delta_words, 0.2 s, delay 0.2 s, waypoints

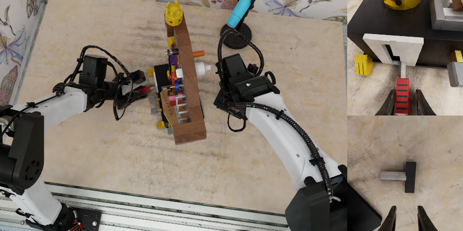R 173 702 217, 11 97 21, 88 0 -47, 29. L -108 750 277, 75 63 20, 27 -1 -96, 27. Camera 764, -1 97 25, 100 1 0

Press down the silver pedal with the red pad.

R up 1 away 1 cw 1 L left 30 up 30 near 10 tipaway 1 close 1
